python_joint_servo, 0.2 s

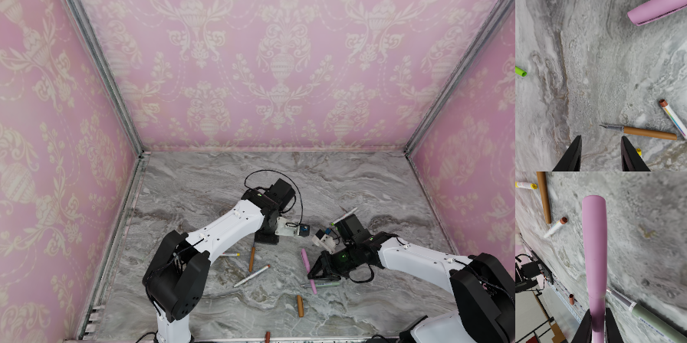R joints 29 87 41 -26 -42 29, 191 -73 51, -13 69 -71, 6 -71 -70, 10. L joints -40 105 83 -52 -1 61, 308 48 98, 22 -16 -96, -96 17 -24, 34. Camera -93 111 891, 63 -3 -78, -2 -100 2
right.servo_j([0.501, 1.522, 0.716, -0.455, -0.734, 0.500])
right.gripper.move(0.010)
left.servo_j([-0.702, 1.826, 1.446, -0.915, -0.014, 1.073])
left.gripper.move(0.034)

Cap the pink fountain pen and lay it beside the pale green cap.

right.servo_j([0.501, 1.407, 0.682, -0.317, -0.582, 0.789])
right.gripper.move(0.004)
left.servo_j([-0.665, 1.941, 1.561, -0.917, 0.063, 0.819])
left.gripper.move(0.033)
